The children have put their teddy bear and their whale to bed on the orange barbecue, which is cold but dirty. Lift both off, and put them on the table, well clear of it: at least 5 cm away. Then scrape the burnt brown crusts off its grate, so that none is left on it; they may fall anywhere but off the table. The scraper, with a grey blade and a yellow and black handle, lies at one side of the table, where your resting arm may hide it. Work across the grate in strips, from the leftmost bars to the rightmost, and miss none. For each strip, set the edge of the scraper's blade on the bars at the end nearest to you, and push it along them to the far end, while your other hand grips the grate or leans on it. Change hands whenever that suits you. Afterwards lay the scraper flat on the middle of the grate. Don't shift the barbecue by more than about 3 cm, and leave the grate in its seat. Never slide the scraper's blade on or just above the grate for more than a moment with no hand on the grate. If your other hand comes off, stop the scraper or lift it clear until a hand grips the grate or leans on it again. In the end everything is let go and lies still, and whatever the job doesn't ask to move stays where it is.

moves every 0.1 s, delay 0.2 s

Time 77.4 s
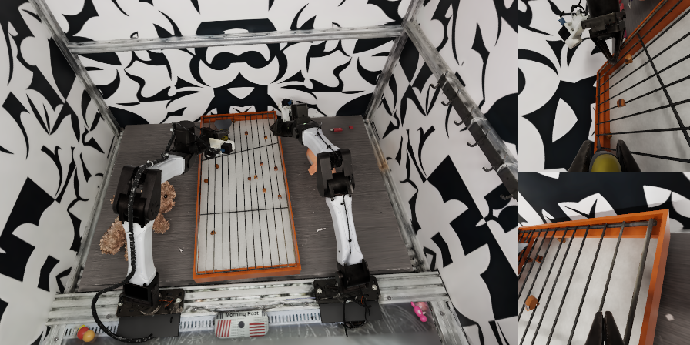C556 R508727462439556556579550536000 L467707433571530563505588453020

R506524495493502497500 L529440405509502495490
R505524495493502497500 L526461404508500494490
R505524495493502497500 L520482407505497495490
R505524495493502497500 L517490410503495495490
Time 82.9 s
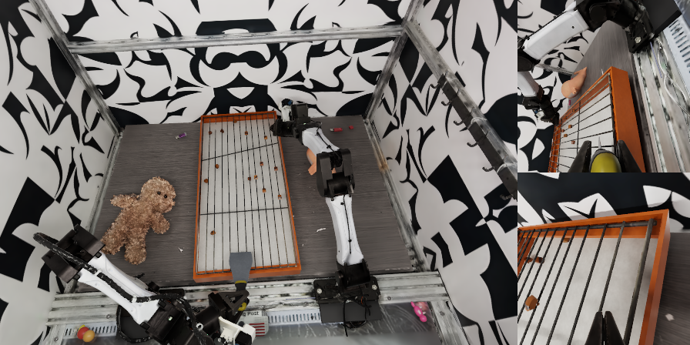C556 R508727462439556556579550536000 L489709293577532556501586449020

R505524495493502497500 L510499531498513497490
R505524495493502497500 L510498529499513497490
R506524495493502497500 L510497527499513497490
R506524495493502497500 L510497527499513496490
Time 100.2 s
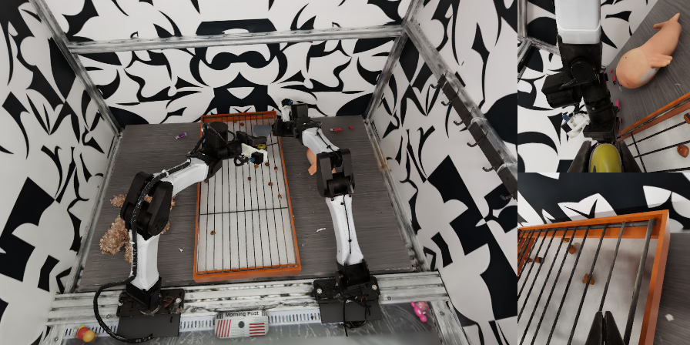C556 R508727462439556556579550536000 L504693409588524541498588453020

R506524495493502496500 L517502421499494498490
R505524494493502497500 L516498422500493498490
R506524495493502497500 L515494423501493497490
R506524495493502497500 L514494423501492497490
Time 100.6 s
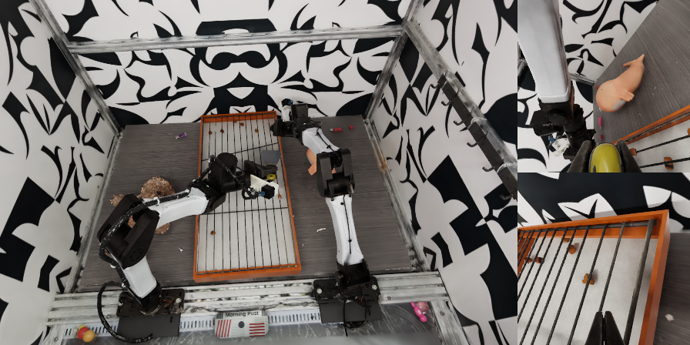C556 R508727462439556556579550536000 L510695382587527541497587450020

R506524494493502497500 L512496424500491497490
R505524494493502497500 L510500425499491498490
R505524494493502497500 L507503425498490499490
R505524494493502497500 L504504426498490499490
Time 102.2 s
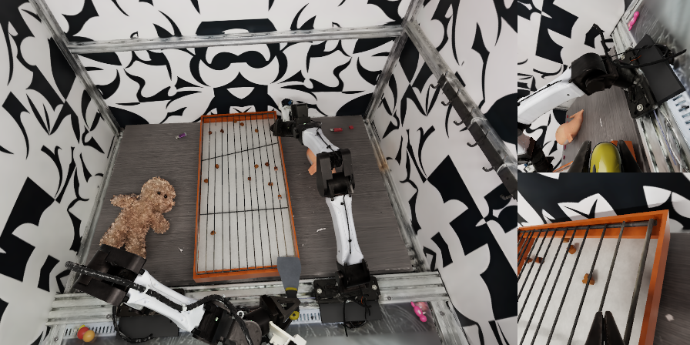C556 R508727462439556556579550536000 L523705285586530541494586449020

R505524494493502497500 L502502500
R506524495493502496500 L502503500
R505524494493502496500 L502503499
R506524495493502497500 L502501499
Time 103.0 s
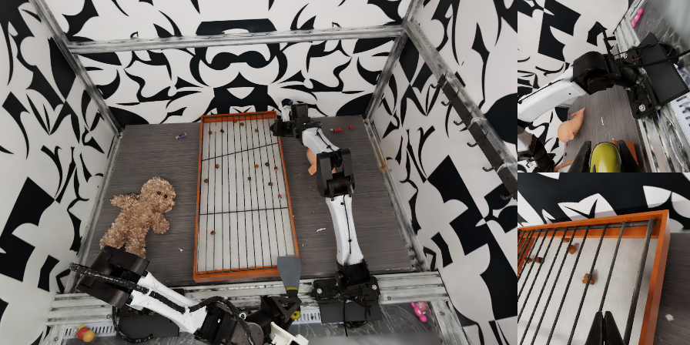C556 R508727462439556556579550536000 L524705285586529543496586450020

R506524495493502496500
R506524495493502496500 L500509497499502500490
R506524495493502497500 L500518495498504499490
R506524495493502497500 L498523504498506501490
R506524495493502497500 L495526515499507503490
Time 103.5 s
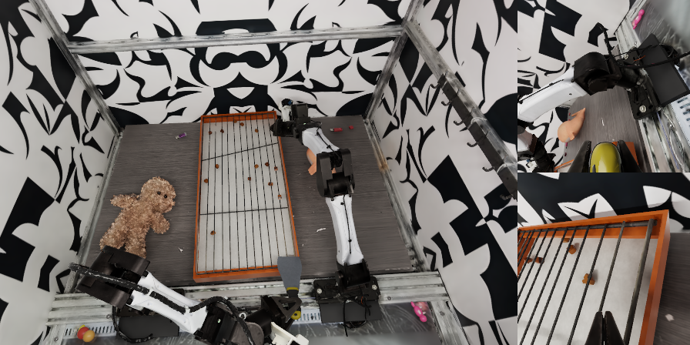C556 R508727462439556556579550536000 L524705285586528543497586450020

R505524494493502497500 L494520534500508504490
R505524494493502497500 L494514551500507503490
R505524494493502497500 L490515562500507504490
R506524494493502496500 L488515562499507505490
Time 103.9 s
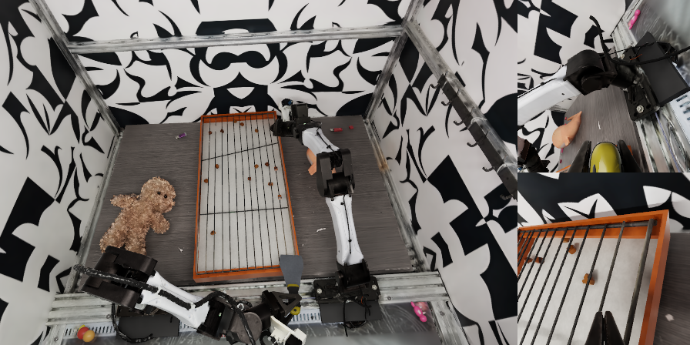C556 R508727462439556556579550536000 L525709291588528539495586449020

R506524495493502497500 L488515559498508505490
R506524495493502497500 L488516556498508505490
R506524494493502497500 L487517555497508505490
R505524494493502496500 L487519554496508505490
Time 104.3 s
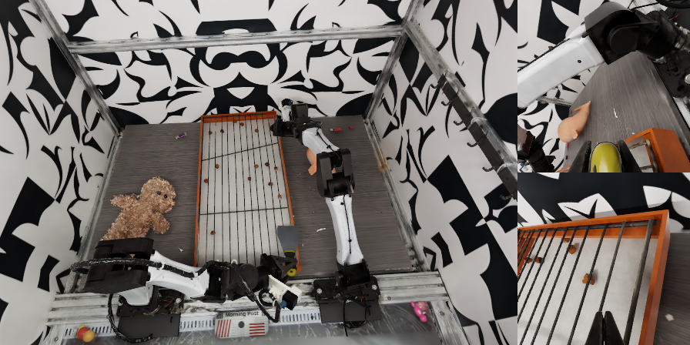C556 R508727462439556556579550536000 L523709312587527540496586450020

R505524494493502496500 L489520553496509505490
R506524494493502497500 L492522553495508505490
R506524495493502497500 L493522554495508506490
R506524495493502496500 L492524555494507506490
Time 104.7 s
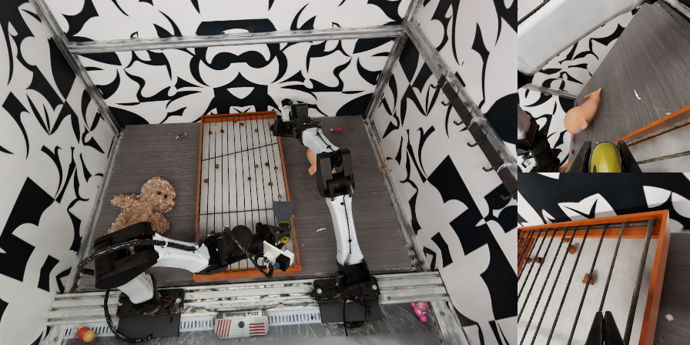C556 R508727462439556556579550536000 L520709339588526540497586450020

R505524494493502496500 L491525555493506506490
R506524494493502497500 L491526554492506506490
R506524495493502497500 L491527553491506507490
R506524495493502496500 L490528554491506507490
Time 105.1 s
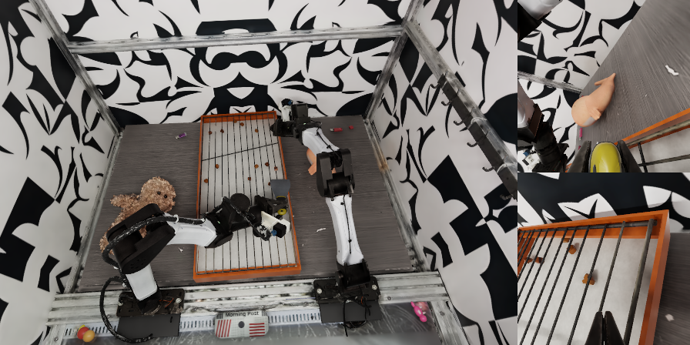C556 R508727462439556556579550536000 L519710362587526541498587450020

R505524494493502497500 L489529555490505506490
R506524494493502497500 L488529555490505506490
R506524495493502496500 L490519551493505504490
R506524495493502496500 L492508547496504503490
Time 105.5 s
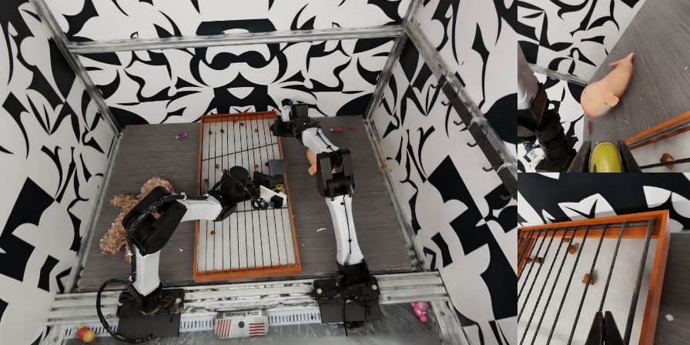C556 R508727462439556556579550536000 L517710385588525541498587451020

R506524494493502497500 L492506536497502503490
R506524495493502497500 L493502529499500503490
R506524495493502496500 L495505513499501503490
R505524494493502496500 L498507503498502503490
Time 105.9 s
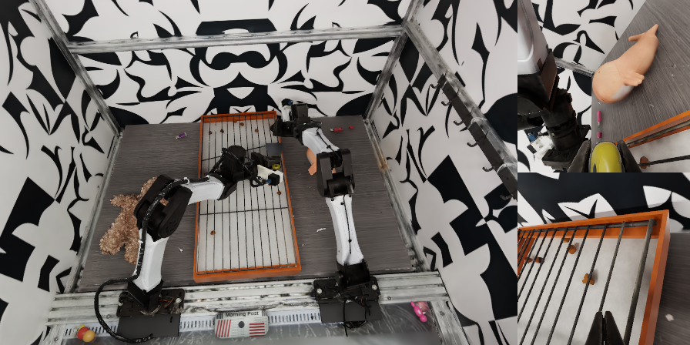C556 R508727462439556556579550536000 L515709404586525544499587451020

R508517490491502496500 L498510497497502502490
R512509486488501495500 L498509497497502502490
R516485486489501495500 L499508497498502502490
R517460485491500496500 L499508497498502502490
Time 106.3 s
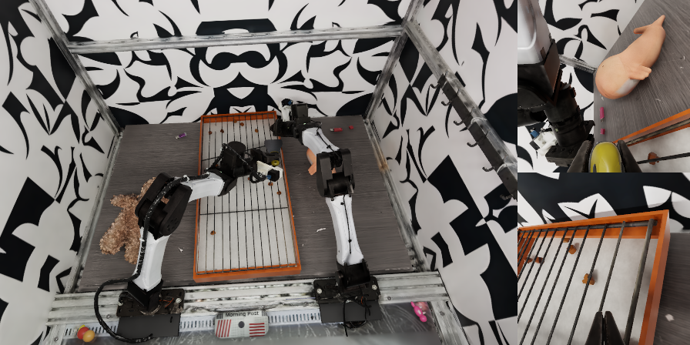C556 R508727462439556556579550536000 L514709406586526544499588452020

R527439478497498497500 L499507497498502501490
R538418474505497499500 L499505498
R545416457510495500500 L499503498
R545419445514493501500 L499503498
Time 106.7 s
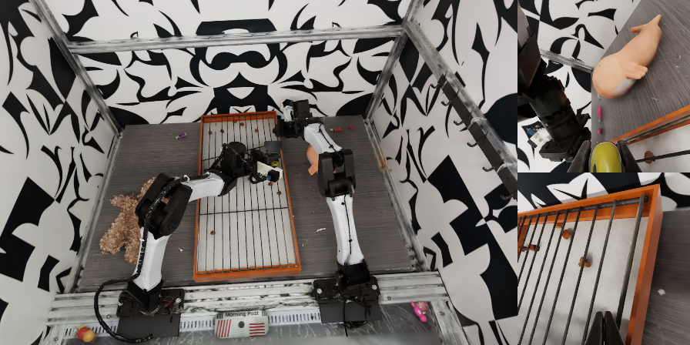C556 R512727456442566548581550530000 L514710406586527544497587451020

R531433428515489501500 L500502498
R515444422515486501500 L500503498
R505453417514485501500 L500503499
R500457415514484501500 L500503499
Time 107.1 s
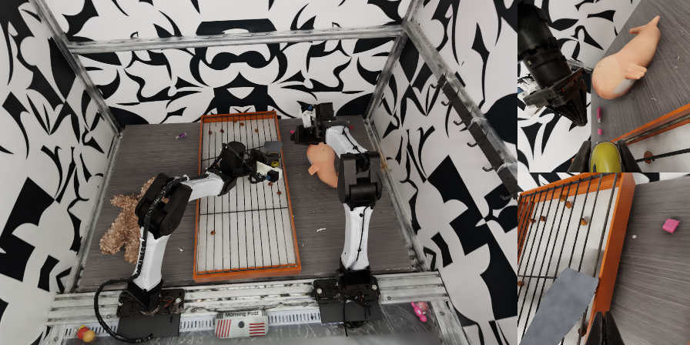C556 R528717435443569544582548531000 L514710406586527543497587451020

R501459414514484502500 L500502499
R501461413513484502500 L500502499
R503465412512485502500 L500502499
R504470409509486501500 L500502499
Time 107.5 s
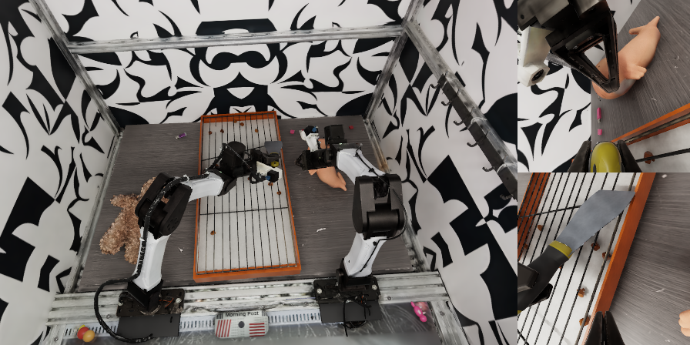C556 R530714404438569537577547543000 L514710406586527543497587451020

R503475411508489501500 L500502499
R501478415507491501500 L500502499
R486487430507496502500 L500502499
R472495443507499503500 L500502499
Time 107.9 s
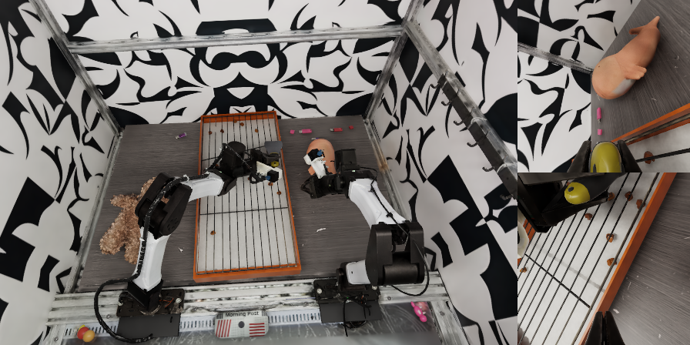C556 R532711375435569533573543553000 L514710406586527543497587451020

R461504456508498503500 L500502499
R459506469510499504500 L500502499
R472509488511500504500 L500502499
R483512500511501505500 L500502499
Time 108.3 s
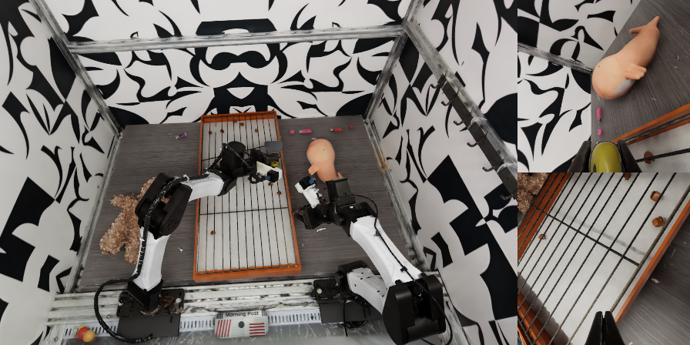C556 R525714354433568529569541560000 L514710406586527543497587451020

R493507511510503505500 L500502499
R494501513509502506500 L500502499
R493495513510502506500 L500502499
R494495512509502506500 L500502499
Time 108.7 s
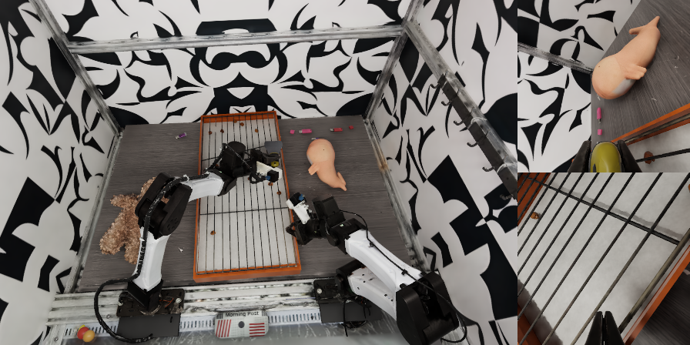C556 R519727347434570527567539563000 L514710406586527543497587451020

R497501507506502504500 L500502499
R499507503503502502500 L500502499
R501505502
R500500500500500500505 L500500500
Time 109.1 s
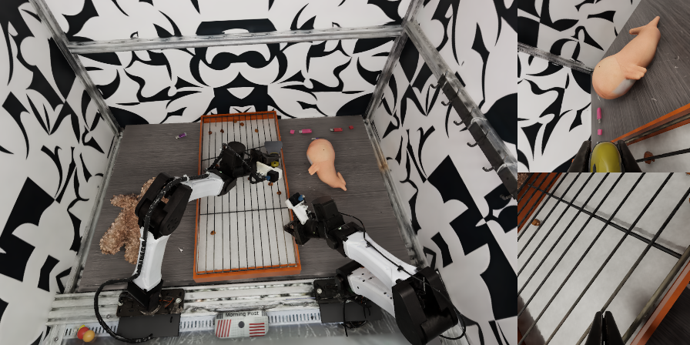C556 R518728349430565531565539566000 L514710406586527543497587451020

R500500500500500500505
R500495501500500499505
R500495500500500499505
R501494500500500499505
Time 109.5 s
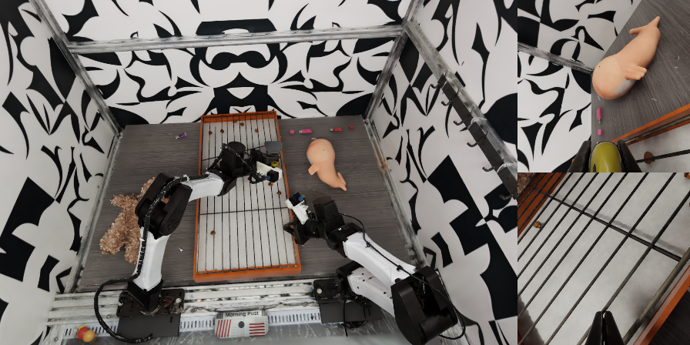C556 R517727349429564531564539566000 L514710406586527543497587451020

R502493500501500500505
R502493500501501500505
R502493500501501499505
R502494500501500499505
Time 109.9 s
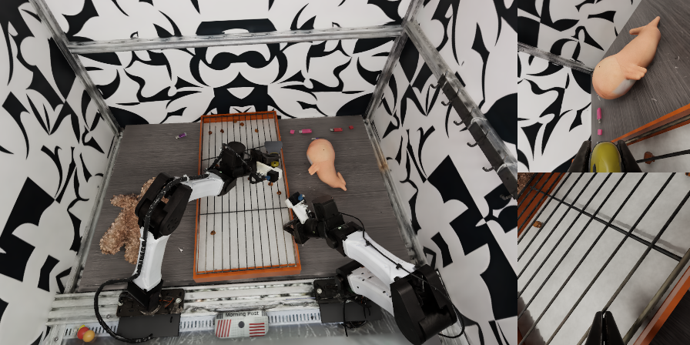C556 R517727349430564530564539566000 L514710406586527543497587451020

R502494500501501499505
R502494500501501500505
R502495500501501499505
R502496500501501500505
R500496501501500500505
R499496502501500501505
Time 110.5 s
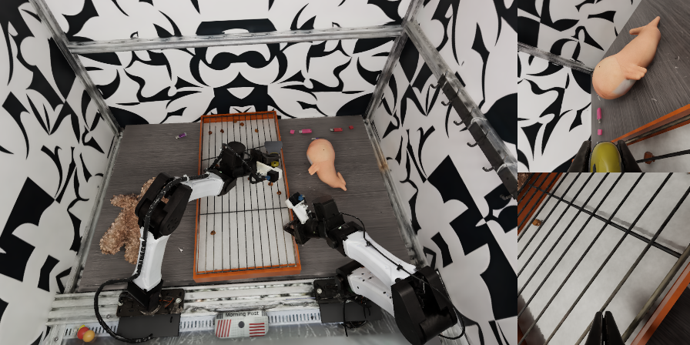C556 R518727349430565530565539565000 L514710406586527543497587451020

R499496503501500501505
R499496503502500501505
R498496503502500501505
R498501504503501501500
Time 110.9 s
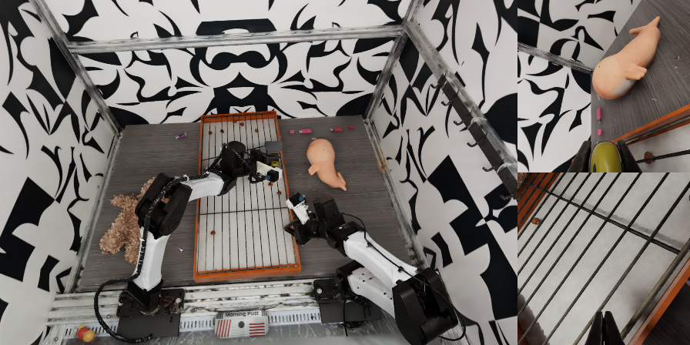C556 R518727348431566529565539565000 L514710406586527543497587451020

R497506505504502502500
R498506505504502502500
R498505503503501502500
R499505501
R500506500
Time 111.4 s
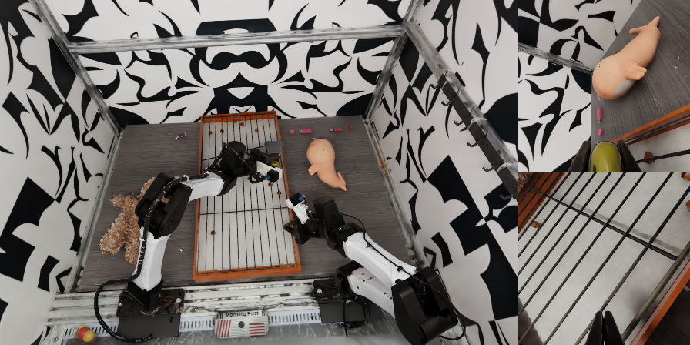C556 R518727350430564532565538566000 L514710406586527543497587451020

R500506499
R500505499
R500505498
R501505497
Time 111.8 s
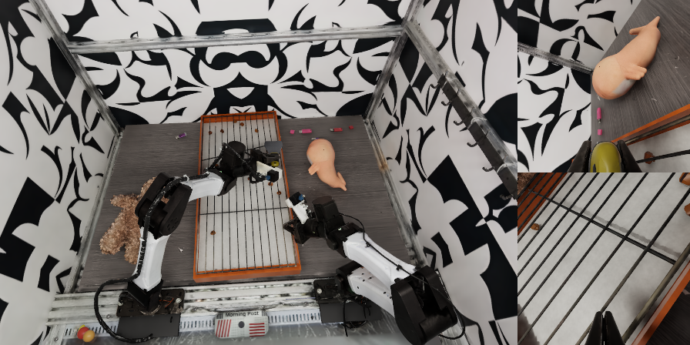C556 R517727350430563533565537566000 L514710406586527543497587451020

R501505497
R501505497497501499500
R502505497497501499500 L499504505501501500490
R502505497497500499500 L499507511501502501490
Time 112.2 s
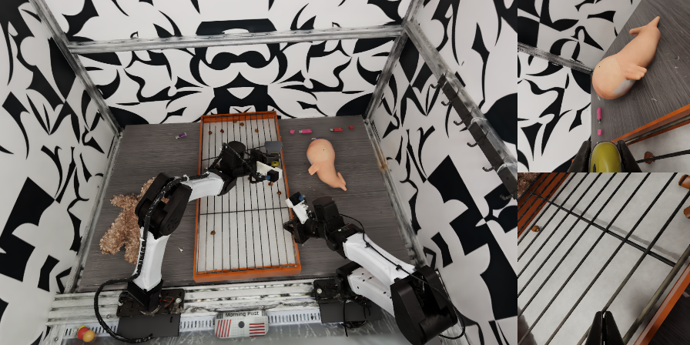C556 R517727351429562534565537566000 L514710406586527543497587451020

R502505497 L497512529499502501490
R502505497 L495518547497502502490
R501503497 L492516560
R502503497 L488514564498498502490
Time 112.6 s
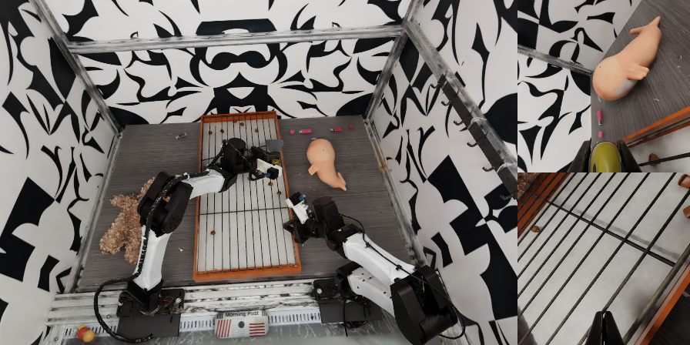C556 R517727351429562534565538566000 L515710408587527540496587450020

R502503497 L487501562504497501490
R502503497 L490489559509497499490
R502504497 L489466542517496497490
R502504497 L488442527525495496490
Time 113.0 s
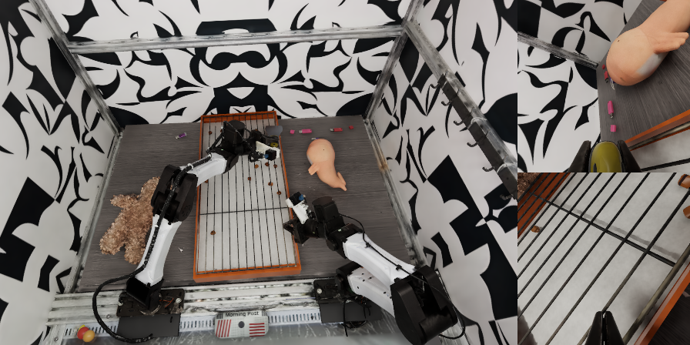C556 R517727351429562534565538566000 L514710427588527539495587451020

R502504497 L484437501526492496490
R502504497 L483432484527489495490
R502504497 L477436466527485499490
R502504497 L474439460527482502490
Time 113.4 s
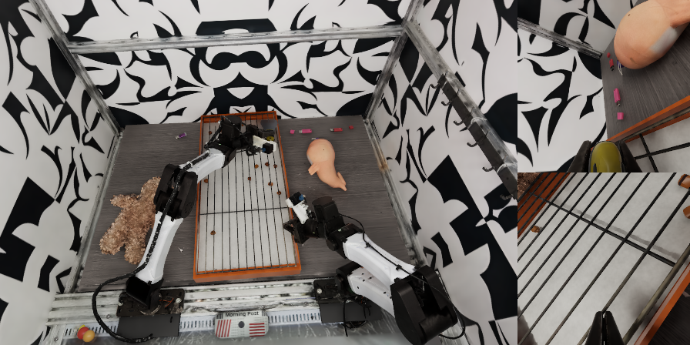C556 R517727351429562534565538566000 L509711434586528544496588452020

R502504497 L474451452527481512490
R502504497 L472462448527480520490
R502504497 L469469448526481525490
R502504497 L467475450524481527490
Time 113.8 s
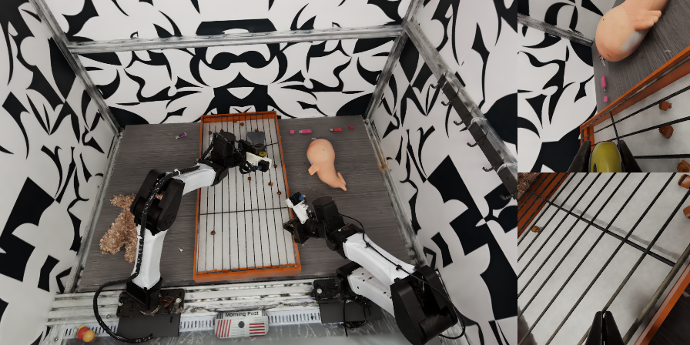C556 R517727351429562534565538566000 L501711415575536555490588454020

R502504497 L470483458519483525490
R502504497 L473491463515485522490
R502504497 L482492474511490515490
R502504497 L490491480509495508490
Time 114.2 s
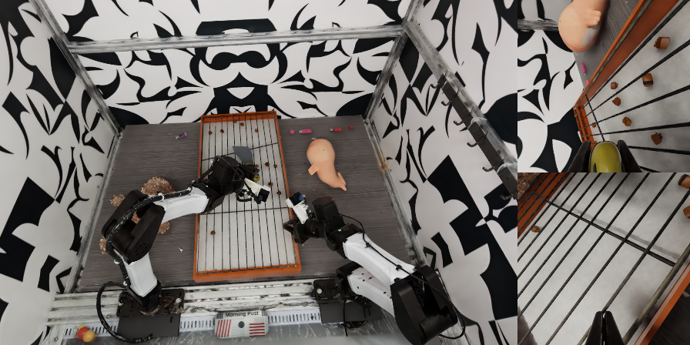C556 R517727351429562534565538566000 L494714392557551565469586460020

R502504497 L495481495510497502490
R502504497 L498474504511497499490
R502504497 L498473509511497497490
R502504497 L499474510511497497490
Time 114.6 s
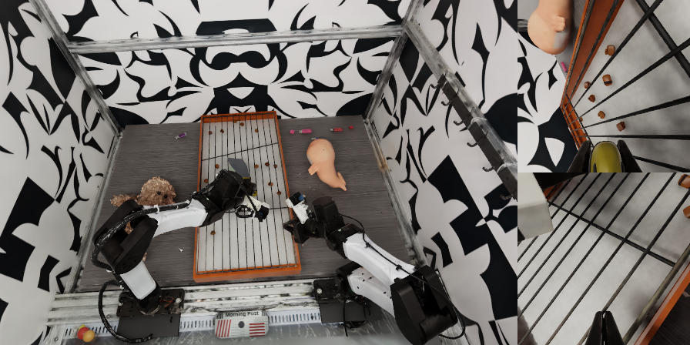C556 R517727351429562534565538566000 L492719382549559565458581458020

R502504497 L498474511511497497490
R502504497 L498474511511497497490
R501504497 L500474510511498496490
R501504497 L503476509510499496490
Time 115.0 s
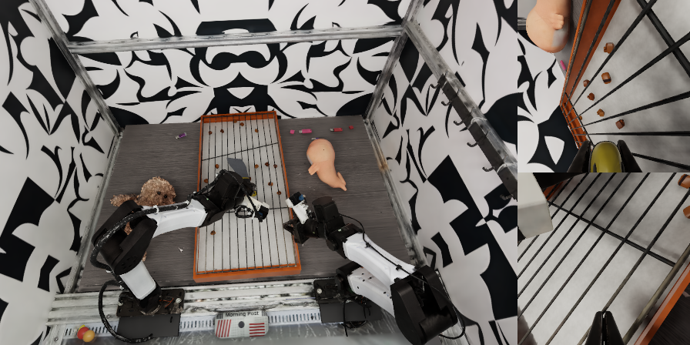C556 R517727351429562534565538566000 L491719382548559565458580458020

R501503497 L505480508508500496490
R502503498 L505486506506500496490
R502503498 L504491504504501497490
R501503498 L503494502502501498490
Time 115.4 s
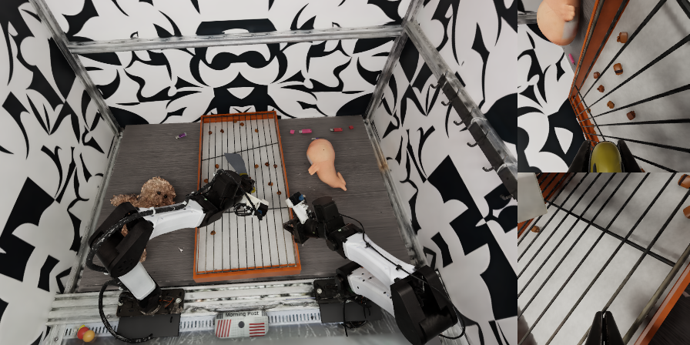C556 R517727351429562534565538566000 L490715384547554570460583462020

R501503497 L502497501
R501503497
R501503498
R501503497
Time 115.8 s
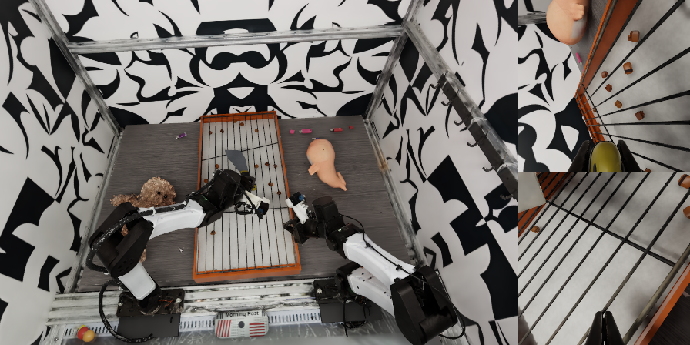C556 R517727351429562534565538566000 L491713385548551572461585465020

R501503498 L502505500501501498490
R501502498 L503510501502501497490
R501502498 L502519500501502497490
R501502498 L500529499
R501502498 L498535499497501501490
R501503498 L496538499495501503490
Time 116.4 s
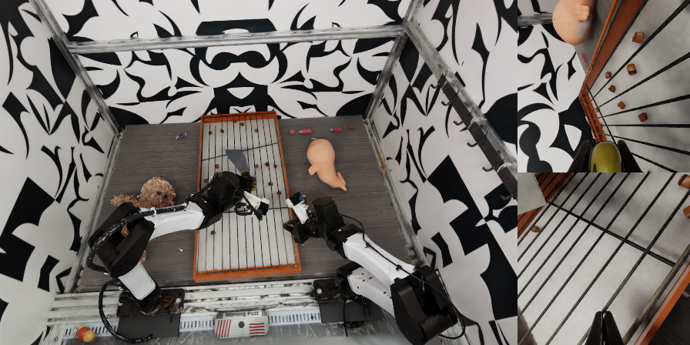C556 R517727351429562534565538566000 L491713385550547573464588468020

R501503498 L496529500496500503490
R501503498 L497520501497500502490
R501502498 L498515501
R501502498 L498515500
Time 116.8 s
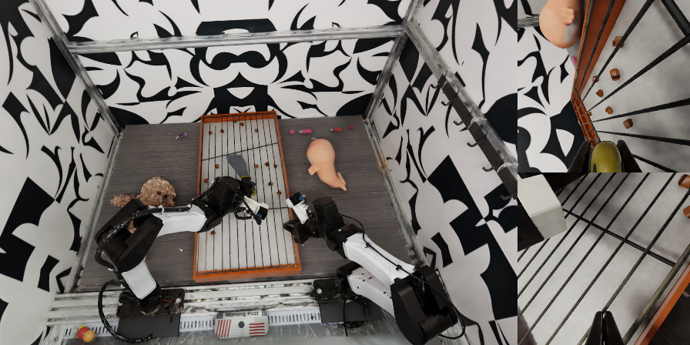C556 R517727351429562534565538566000 L491719384550549571463587467020

R501502498 L498516500497500502518
R501502498 L498516500497500502518
R501502498 L497515500497500502516
R501503498 L497512499497500502500
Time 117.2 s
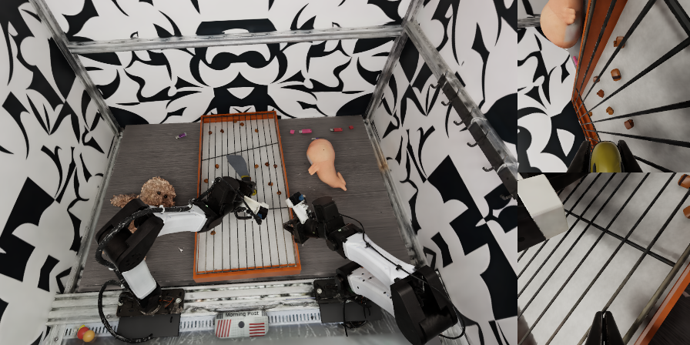C556 R517727351429562534565538566000 L491719384550549572463587467021

R501503498 L498508498
R501503498 L499504498
R501502498 L499504499
R501502498 L499504499
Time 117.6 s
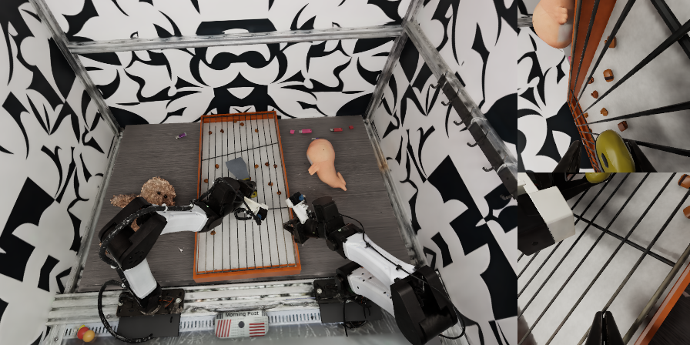C556 R517727351429562534565538566000 L491722385550550571462586466037

R501502498 L499503499
R501503498 L499502499
R501503498 L499502499
R501502498
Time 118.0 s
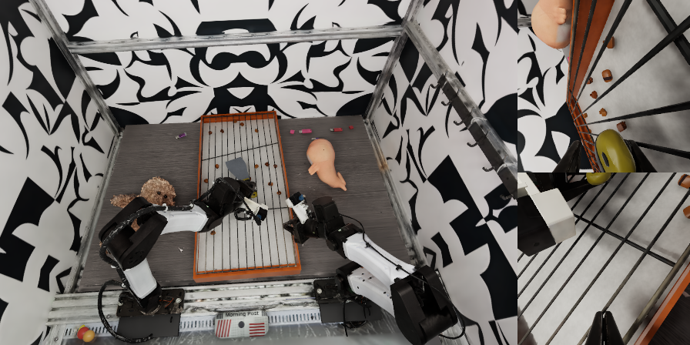C556 R517727351429562534565538566000 L491723385550551571462586466037

R501502498
R501502498
R501503498
R501503498 L494496491
R501502498 L488493483498500501500
R501502498 L482486474
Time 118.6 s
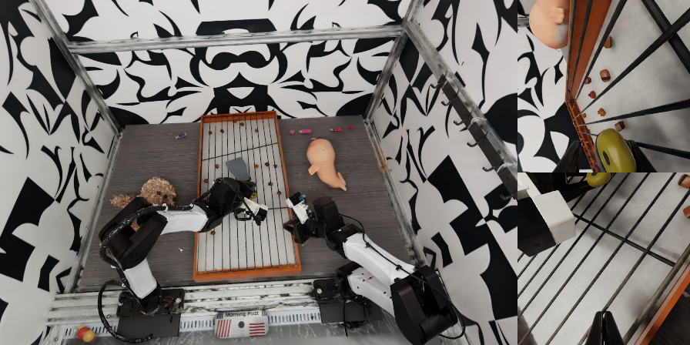C556 R517727351429562534565538566000 L490723384549551570461585465037

R501502498 L479481469497500502500
R501502498 L479473470498500502500
R501503498 L477472470498500502500
R505498493496500497500 L472468469497500503500
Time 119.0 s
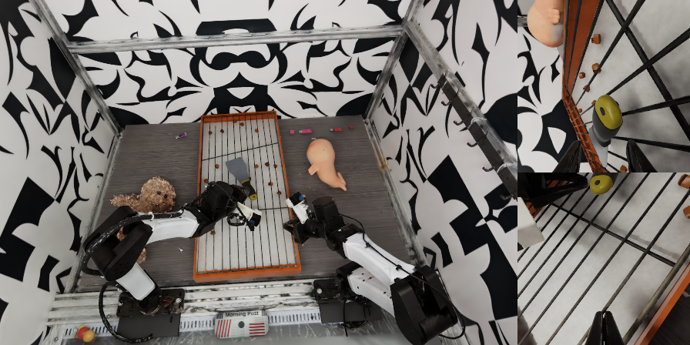C556 R517727351429562534565538566000 L484720378548553569460584463037

R508494488493499496500 L466463467496501504500
R510478486492499495500 L468459472498501502500
R509460488494498497500 L471459476499501501500
R508441496499497500511 L480466485500500500500
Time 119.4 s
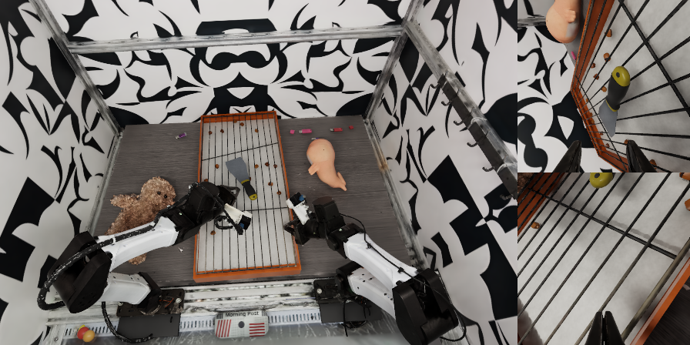C556 R518727349430564532566538565000 L478709370549553569460584464037

R505426505506496503511 L487469491502500499500
R503426509509495506523 L494477496
R503433509511494507518 L497484498
R502446512511496507518 L500487499
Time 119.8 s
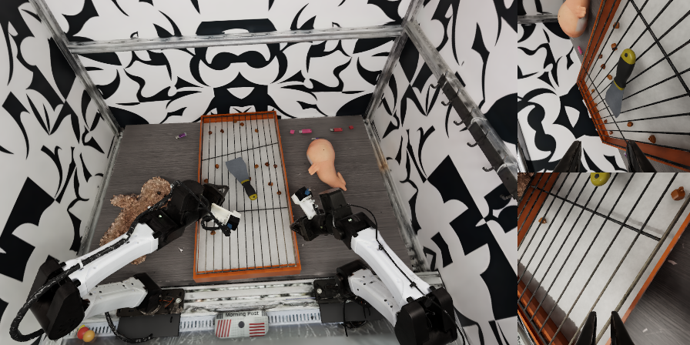C556 R523715346436572526570541559014 L470698365549552570462585464037

R499452514513497507509 L501486500
R495461514513496506505 L501485500
R493466513513496506500 L501484500503501498500
R491469513513496506500 L501485500502501498500
